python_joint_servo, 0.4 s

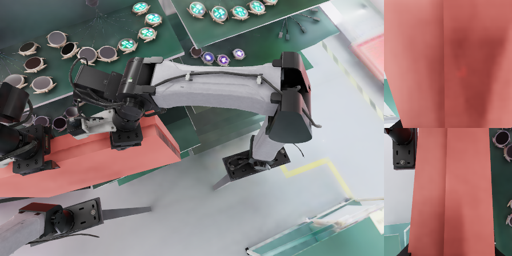R joints 63 96 87 -57 -12 -23, 146 63 418, -2 45 -89, 100 -1 -3, 59. L joints -22 67 62 -84 4 -109, 156 241 396, -1 -5 -100, 100 -6 -1, 57. Camera -64 -68 950, 31 -10 -94, -30 -95 0
right.servo_j([1.099, 1.682, 1.520, -0.987, -0.207, -0.408])
right.gripper.move(0.059)
left.servo_j([-0.389, 1.162, 1.080, -1.465, 0.064, -1.900])
left.gripper.move(0.057)

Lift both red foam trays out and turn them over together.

right.servo_j([1.097, 1.674, 1.524, -0.989, -0.208, -0.400])
right.gripper.move(0.018)
left.servo_j([-0.389, 1.170, 1.082, -1.467, 0.066, -1.908])
left.gripper.move(0.017)
